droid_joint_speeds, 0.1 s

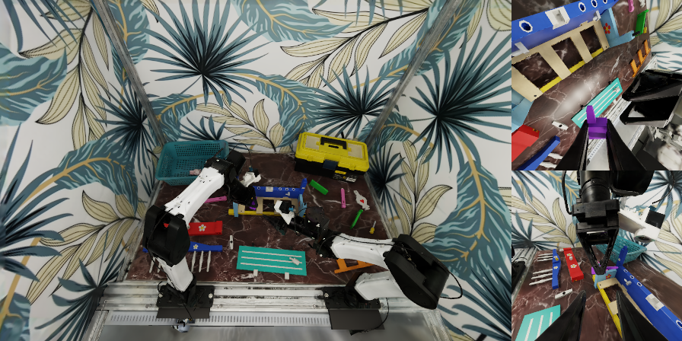R joints 43 80 26 46 -18 -11, 255 7 193, 47 87 -13, 88 -45 13, 44. L joints -26 100 90 -69 33 1, 285 65 195, -10 -56 -82, -47 -70 54, 23. Camera -114 68 893, 63 -1 -78, 0 -100 2

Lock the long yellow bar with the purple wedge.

[0.01, 0.19, -0.06, 0.31, -0.01, -0.04, 0.52, -0.01, -0.02, -0.02, 0.06, 0.04, -0.04, 0.99]
